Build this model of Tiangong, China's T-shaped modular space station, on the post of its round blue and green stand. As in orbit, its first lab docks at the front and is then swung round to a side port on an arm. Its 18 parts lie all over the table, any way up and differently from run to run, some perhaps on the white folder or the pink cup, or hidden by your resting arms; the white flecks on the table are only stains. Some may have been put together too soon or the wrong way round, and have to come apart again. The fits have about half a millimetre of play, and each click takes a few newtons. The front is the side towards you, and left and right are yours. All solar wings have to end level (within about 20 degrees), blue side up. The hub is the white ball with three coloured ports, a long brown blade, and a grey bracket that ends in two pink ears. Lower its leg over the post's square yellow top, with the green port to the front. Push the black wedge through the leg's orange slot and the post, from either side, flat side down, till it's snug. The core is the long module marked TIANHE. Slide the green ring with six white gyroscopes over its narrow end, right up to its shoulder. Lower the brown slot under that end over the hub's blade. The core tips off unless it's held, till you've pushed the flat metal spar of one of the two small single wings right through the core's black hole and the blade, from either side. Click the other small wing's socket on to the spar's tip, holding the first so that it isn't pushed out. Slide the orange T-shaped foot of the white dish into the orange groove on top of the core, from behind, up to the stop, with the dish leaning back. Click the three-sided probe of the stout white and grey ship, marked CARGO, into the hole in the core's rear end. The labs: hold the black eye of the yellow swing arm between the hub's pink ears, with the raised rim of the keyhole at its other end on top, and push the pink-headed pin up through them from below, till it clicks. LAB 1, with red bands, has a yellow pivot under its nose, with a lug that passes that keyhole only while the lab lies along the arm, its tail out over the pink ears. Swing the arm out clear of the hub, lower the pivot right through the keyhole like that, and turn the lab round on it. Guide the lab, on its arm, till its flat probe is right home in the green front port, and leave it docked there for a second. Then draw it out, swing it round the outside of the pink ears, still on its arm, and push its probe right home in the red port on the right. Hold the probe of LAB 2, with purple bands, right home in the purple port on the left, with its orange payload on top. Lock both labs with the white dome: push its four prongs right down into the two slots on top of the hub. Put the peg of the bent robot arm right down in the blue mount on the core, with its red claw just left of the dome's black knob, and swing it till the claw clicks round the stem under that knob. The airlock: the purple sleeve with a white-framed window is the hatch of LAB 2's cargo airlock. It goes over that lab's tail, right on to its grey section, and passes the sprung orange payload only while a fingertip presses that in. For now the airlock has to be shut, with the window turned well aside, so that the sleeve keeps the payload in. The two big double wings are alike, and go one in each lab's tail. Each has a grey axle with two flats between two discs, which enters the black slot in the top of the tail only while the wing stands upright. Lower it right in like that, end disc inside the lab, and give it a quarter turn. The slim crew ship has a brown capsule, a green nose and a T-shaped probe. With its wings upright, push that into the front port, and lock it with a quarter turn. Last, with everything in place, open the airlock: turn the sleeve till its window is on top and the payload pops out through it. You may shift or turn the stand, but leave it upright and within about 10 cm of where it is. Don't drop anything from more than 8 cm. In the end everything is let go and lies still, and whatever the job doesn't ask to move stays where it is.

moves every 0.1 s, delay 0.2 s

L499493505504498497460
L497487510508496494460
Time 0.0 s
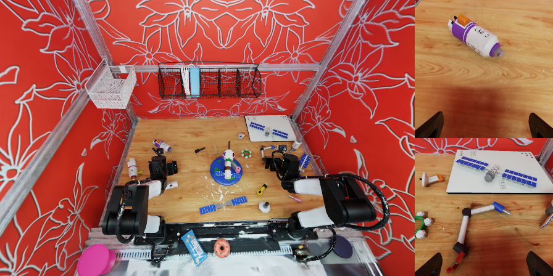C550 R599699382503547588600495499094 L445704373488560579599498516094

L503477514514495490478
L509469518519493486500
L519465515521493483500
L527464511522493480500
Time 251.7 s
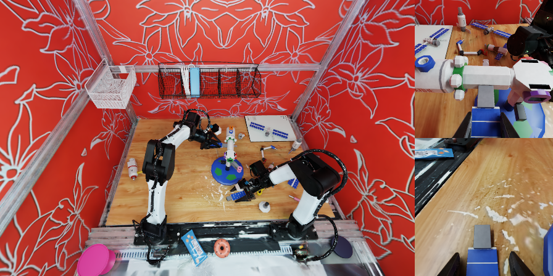C550 R538715331415546473469499595055 L521678386590544493493499400031

L502499501
L502499501
L502499502
L501499502
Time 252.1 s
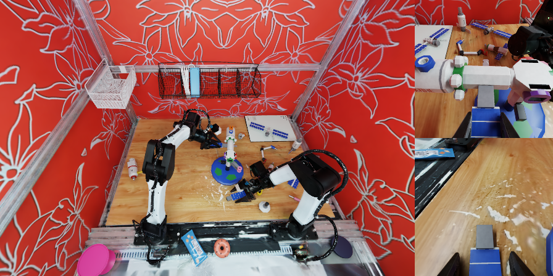C550 R538715330416546473469499595055 L521678386590544493493499400031

R500500500500500500460 L502500501
R500500500500500500460 L502499501
R500500500500500500464 L502499501
R500500500500500500470 L501499501
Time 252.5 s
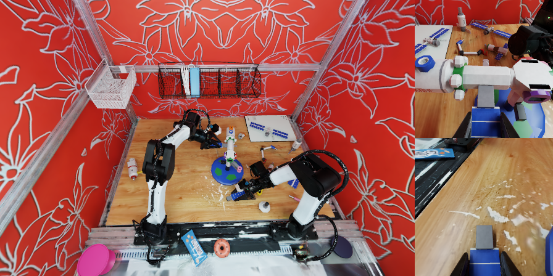C550 R538714330415546473469499595034 L521678386590544493493499400031

R500500500500500500470 L501499501
R500500500500500500470 L502499502
L501499502
L501499501
L502499501
L502499501
L502499502
L502499501
L501499501
L501500501
R500495500 L502499501
R500490500 L502499502
R500484500 L502499501
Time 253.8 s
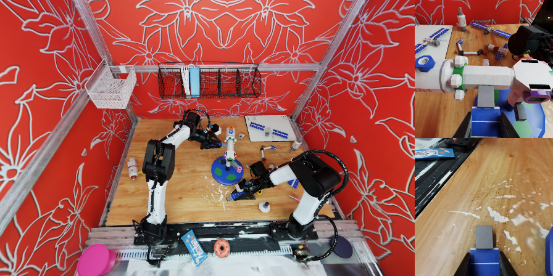C550 R538714330415546473469498595031 L521678386590544493493499400031

R500480499 L501499501
R502481500 L501499502
R504482502 L502499501
R506485502 L502499501
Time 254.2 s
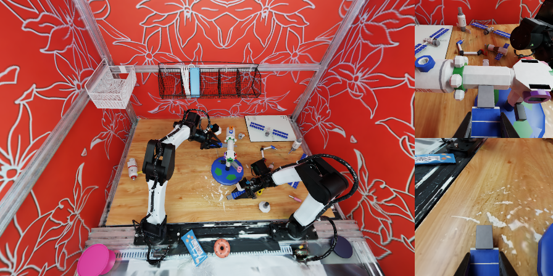C550 R538710330415546474469496595031 L521678386590544493493499400031

R508488501498501499490 L502499501
R510488501 L501499502
R510488501 L502499502
R510487502499501500490 L502499501
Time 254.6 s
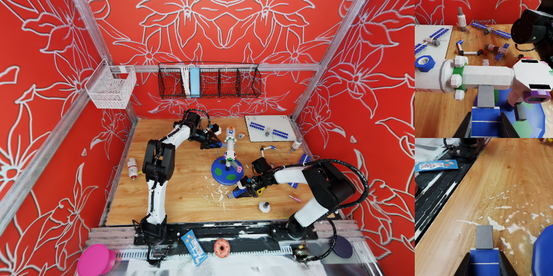C550 R539705330415547474469498595031 L521678386590544493493499400031

R509487503 L501499501
R511483504499501500490 L502499501
R513479505499502501490 L501499501
R518472505499503500490 L501499502
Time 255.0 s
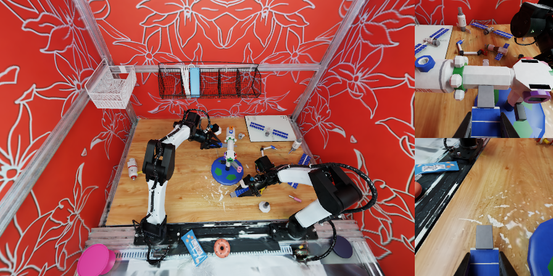C550 R541702331415547475471498596031 L521678386590544493493499400031

R522467505498503500490 L502499501
R524464505498503500490 L501499502
R525464504497503500490 L501499501
R525465503495502500490 L501499502
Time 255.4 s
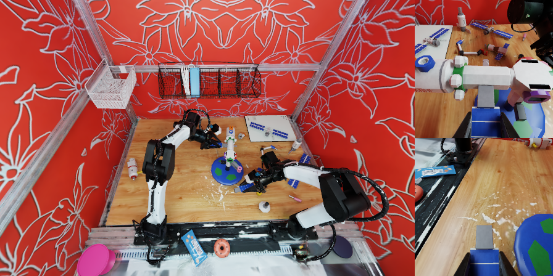C550 R547694334414548480475496597031 L521678386590544493493499400031

R525465503495502500490 L502499501
R524465505495503500490 L501499502
R524467505494503499490 L501499501
R523470508494503499490 L501499501
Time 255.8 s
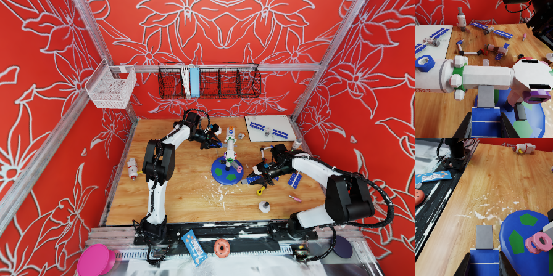C550 R554683339413548485480494598031 L521678386590544493493499400031

R522471511494504499490 L502499501
R520476515493504499490 L502500501
R519478517492505499490 L501499501
R516482522492505500490 L501499501
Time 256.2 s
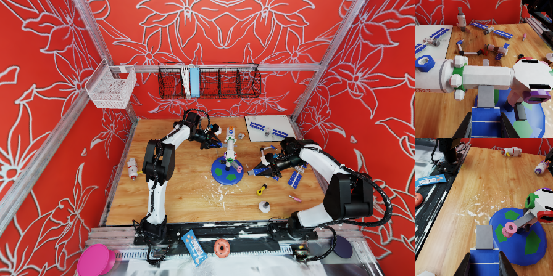C550 R561673345413549491486493599031 L521678386590544493493499400031

R514486526493506500490 L502499502
R508492529493506500490 L502499501
R505496532494507500490 L501499501
R501502536494508500490 L501499501
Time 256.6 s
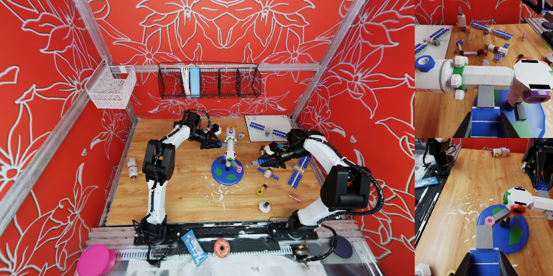C550 R565667354413549495491494599031 L521678386590544493493499400031

R500506540495508500490 L501499501
R497511543496508500490 L502500501
R494513544497507500490 L502499501
R491514538497506500490 L502499501
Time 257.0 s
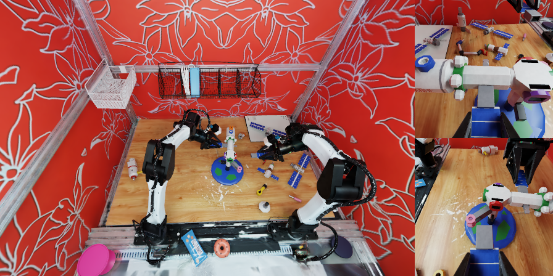C550 R565667365413550500498496600031 L521678386590544493493499400031

R492513535498506500490 L502499501
R493512529498505500490 L501499502
R494510527499505500490 L502499501
R494510524499504500490 L502499501
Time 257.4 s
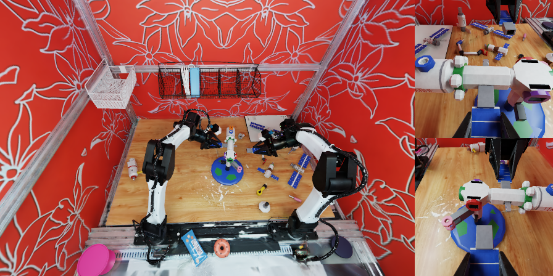C550 R562672374414550504503498600031 L521678386590544493493499400031

R494511523499503500490 L501499502
R492512522 L501500501
R492512520499502500490 L502499501
R494509517 L502499502
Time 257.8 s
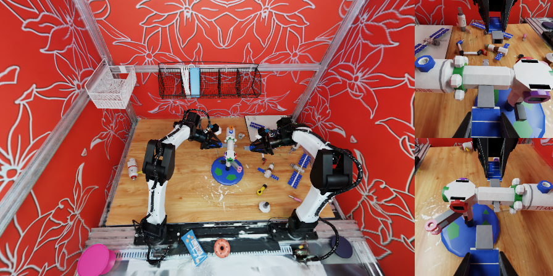C550 R560675379414550506506499600031 L521678386590544493493499400031

R493505513 L501499501
R493504511 L501499501
R491503509 L502499501
R491504508 L502499502
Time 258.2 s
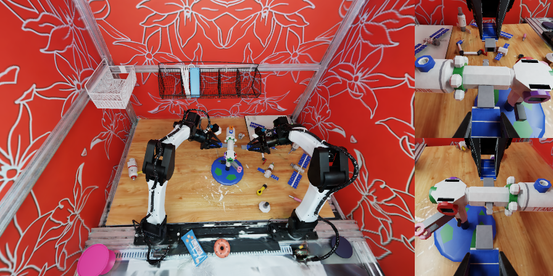C550 R558677382414550507507499600031 L521678386590544493493499400031

R492505508 L501499502
R492505507 L501500502
R495505506 L502499501
R498506505 L502499501
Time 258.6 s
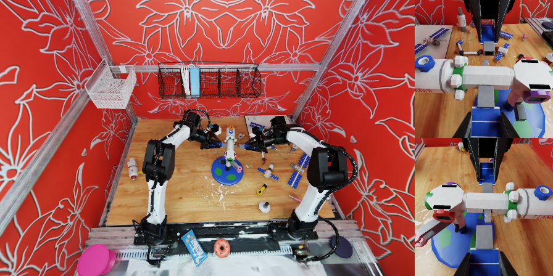C550 R555676383414550507507499600031 L521678386590544493493499400031

R500506505 L501499501
R500506504 L501499501
R501506504 L502500501
R501506504 L501499501
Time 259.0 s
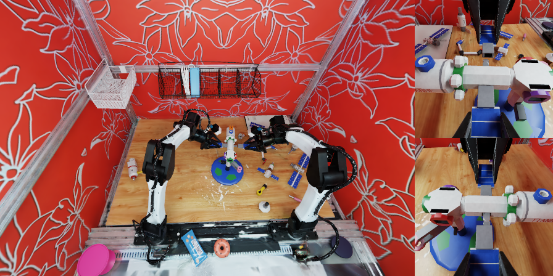C550 R554676384414550507508499600031 L521678386590544493493499400031

R500506504 L502499501
R500503503 L502499501
R501499503 L501499501
R501497502 L501499502
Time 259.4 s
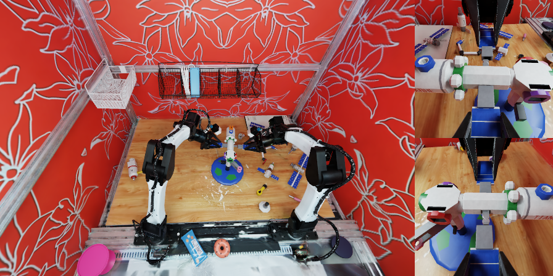C550 R553678384414551506508501600031 L521678386590544493493499400031

R500497502 L502499502
R500498501 L501499501
L501499501
L502499501
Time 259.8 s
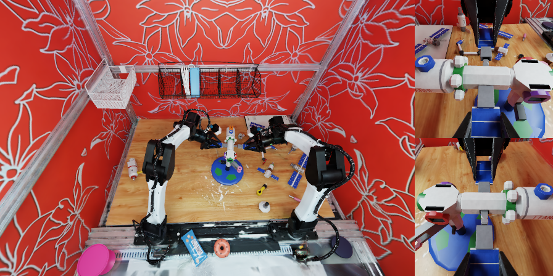C550 R553678384414551507508500600031 L521678386590544493493499400031

L502499501
R500498500500501499490 L501499502
R500497500499501498490 L501499502
R499497500 L502499501
R498497500 L502499501
R497499497 L502499501
R496500496 L501499501
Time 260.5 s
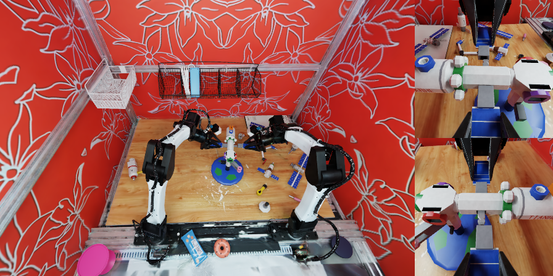C550 R554677385415552508509500600031 L521678386590544493493499400031

R495500496 L501499501
R495500497 L501499501
R496500497 L502499501
R497500498 L502499501
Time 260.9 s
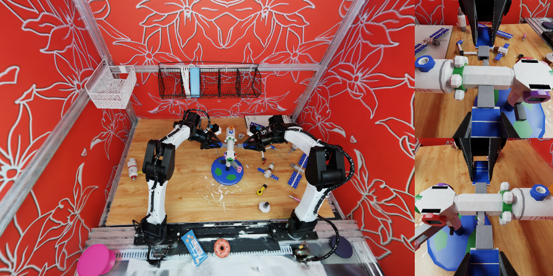C550 R553677385415552507509501600031 L521678386590544493493499400031

R497500498 L501499502
R497500498 L501500502
R497499498 L501499501
R497499498 L501499501
R497499498 L502500501
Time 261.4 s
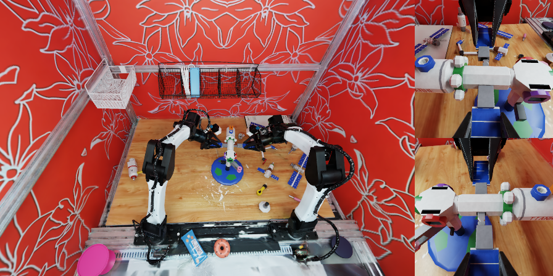C550 R553678385415552507510501600031 L521678386590544493493499400031

R497499498 L502499501
R498499498 L501499502
R498499498 L501499501
R498499498 L502499501
R498499498 L501499501
R498499498 L501499502
R498499498 L502499502
R498499498 L502499501
R500500500 L502499501
L502499501
L502499501
L502499501
R503500500 L502499501
R505500500500500500490 L501499502
R505500499 L502500501
R505499497500501501490 L502499501
R505499496 L502499501
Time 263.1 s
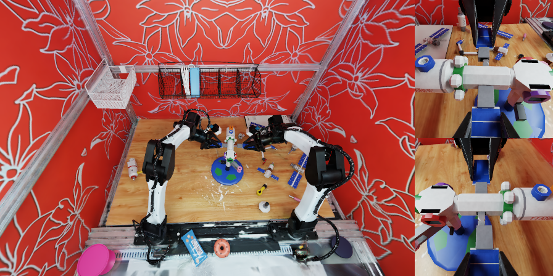C550 R553678385415553507509501600031 L521678386589544493493499400031

R505499495 L501499501
R505497496 L501500501
R506497497 L502499501
R506497499 L501499502
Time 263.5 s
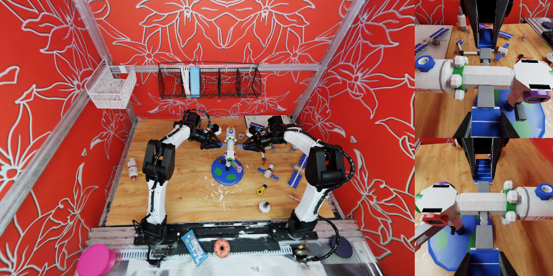C550 R553678384415553507509501600031 L521678386589544493493499400031

R506497499 L501499501
R506497499 L502499501
R506497499 L501499501
R506497500 L501499501
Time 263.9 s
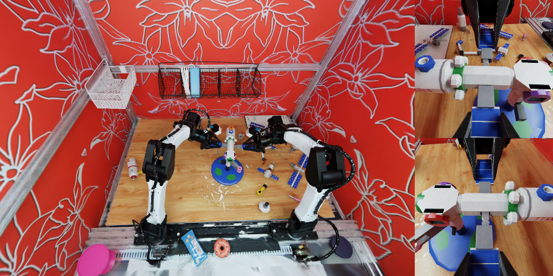C550 R553678384415553507508500600031 L521678386589544493493499400031

R505498500 L501499502
R503499499 L502500501
R503500499 L502499501
R503500500 L501499502
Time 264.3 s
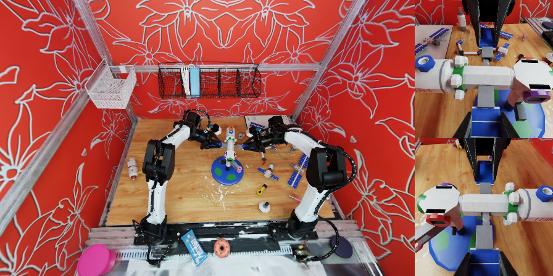C550 R553677384415552508509500600031 L521678386589544493493499400031

L501499502
L501499502
L502499501
L502499501
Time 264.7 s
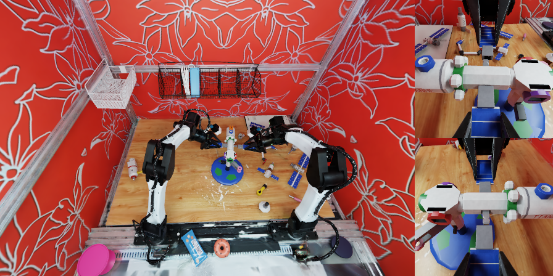C550 R554677384415552508509501600031 L521678386589544493493499400031

L501499501
L501499501
R499500502 L501499502
R498500502501499500490 L501499501
R496500501 L501499501
R495500502 L502499501
R495500502 L501499501
R495500503 L501500501
R494500503 L501499501
R494500503 L501500501
R494500503 L502499501
R495500502 L502499501
R495500502 L501500502
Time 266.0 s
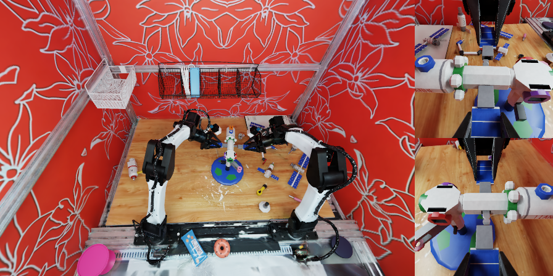C550 R553677383415552508509501600031 L521678386589544493493499400031

R496500502 L501499501
R498501502 L501499502
R498501502 L502499501
R498501502 L502499501
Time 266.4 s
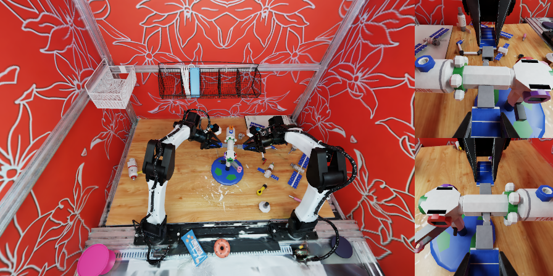C550 R553677384415552507509501600031 L521678386589544493493499400031

R498501502 L501499502
L501499501
L501499501
L502499501
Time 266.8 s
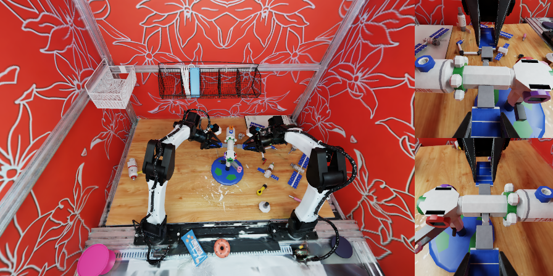C550 R552677384415552508509500600031 L521678386589544493493499400031

L502499501
L501499502
L501499502
L501499501
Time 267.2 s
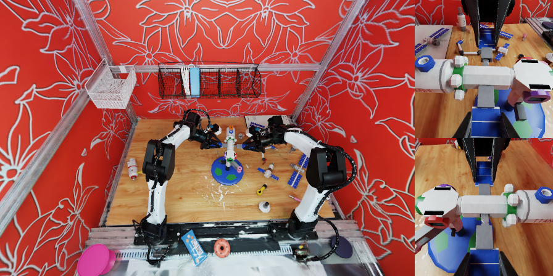C550 R552677384415552508509499600031 L521678386589544493493499400031

R503500500 L502499501
R505500500 L501499501
R507499499 L501499502
R508499498 L501499501
R508501499 L502499501
R507502500499500500490 L501499501
R507502500 L501500502
